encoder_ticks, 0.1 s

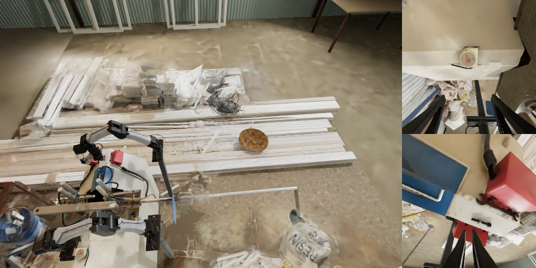R joints 10 132 111 -74 1 -20, 423 -240 47, -7 -3 -100, 49 -87 -1, 13. L joints 11 122 112 -82 -1 12, 396 391 128, -2 3 -100, -2 -100 -3, 81. Camera -273 641 1414, -5 -61 -79, -100 9 0
2158,3552,3313,1212,2063,1824,13,2172,3431,3326,1115,2031,2183,81

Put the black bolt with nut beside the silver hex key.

2155,3518,3273,1245,2081,1656,17,2172,3431,3326,1115,2031,2183,82
